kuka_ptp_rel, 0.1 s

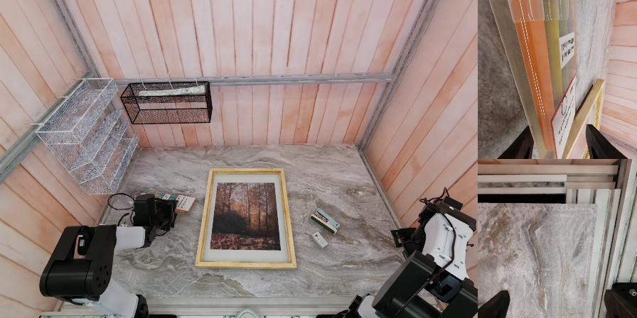R joints -46 75 57 -67 5 44, 150 -475 106, 0 -13 -99, -100 -2 0, 88. L joints 2 90 29 24 14 -79, 380 270 42, 77 -23 -59, 56 -17 81, 49. Camera -123 -7 828, 70 3 -72, 1 -100 -3

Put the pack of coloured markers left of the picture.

R: GRIP(88.2)
L: PTP_REL {A1 0.48, A2 -0.91, A3 -0.88, A4 0.02, A5 0.55, A6 0.10}
L: GRIP(60.2)
